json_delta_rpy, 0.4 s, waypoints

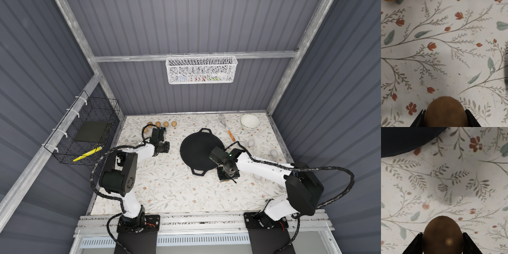R 197 -140 74, 12 -8 -99, 12 -99 9, 41. L 416 215 57, 58 -8 -81, -17 -99 -2, 41. Camera -132 45 890, 64 0 -77, -2 -100 -2

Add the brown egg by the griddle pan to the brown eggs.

{"right": {"position": {"x": -7.4, "y": 153.0, "z": -5.6}, "rotation": {"roll": 0.8, "pitch": -3.0, "yaw": -30.2}, "grip": 0.40}, "left": {"position": {"x": 129.0, "y": 75.8, "z": 5.7}, "rotation": {"roll": -1.7, "pitch": -2.6, "yaw": 6.6}, "grip": 0.39}}
